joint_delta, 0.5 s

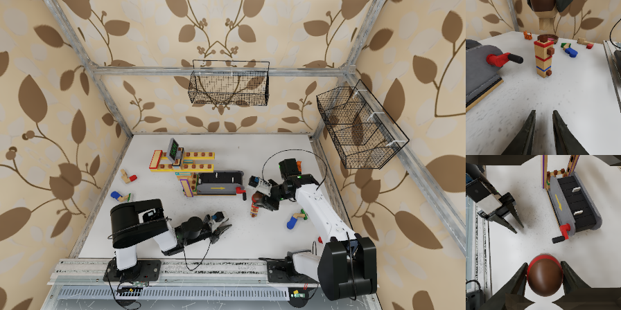R joints 8 71 52 -52 -37 -62, 236 -172 154, 16 63 -76, 97 -25 -1, 50. L joints -65 112 20 71 -2 0, 176 -49 44, 43 -83 -36, -89 -46 -1, 28. Camera -112 -76 867, 63 1 -78, 1 -100 0

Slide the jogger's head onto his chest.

R501505495515503502475 L500500500500499500501
